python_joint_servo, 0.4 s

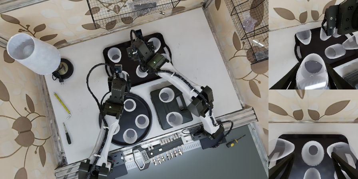R joints 30 137 124 -36 20 22, 567 -54 137, 70 2 -71, 1 -100 -2, 94. L joints -30 99 70 -13 -7 -9, 431 86 157, 70 -25 -67, -31 -95 3, 65. Camera 254 64 974, 11 -3 -99, -29 -96 0
right.servo_j([0.515, 2.388, 2.164, -0.631, 0.341, 0.379])
right.gripper.move(0.094)
left.servo_j([-0.520, 1.735, 1.215, -0.220, -0.124, -0.158])
left.gripper.move(0.065)

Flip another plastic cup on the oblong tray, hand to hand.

right.servo_j([0.508, 2.458, 2.218, -0.645, 0.336, 0.377])
right.gripper.move(0.095)
left.servo_j([-0.522, 1.830, 1.254, -0.236, -0.134, -0.152])
left.gripper.move(0.024)
